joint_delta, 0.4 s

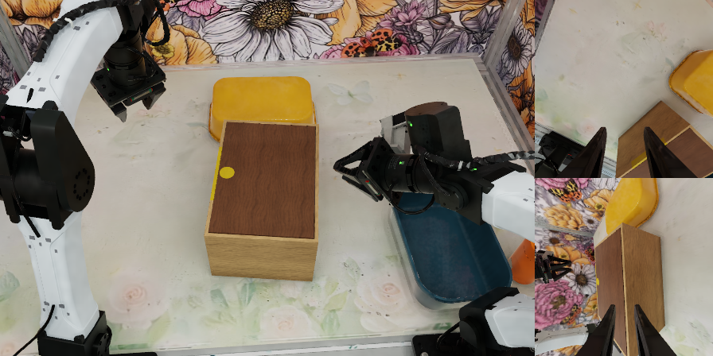R joints 24 59 35 -12 -21 59, 266 -115 172, 53 64 -56, -13 -59 -80, 25. L joints -14 112 118 -88 -9 -48, 387 237 219, 17 11 -98, 58 -82 0, 46. Camera -240 47 813, 61 -4 -79, -6 -100 0

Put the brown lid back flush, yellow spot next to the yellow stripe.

R494491509513487495501 L500500500500500500499
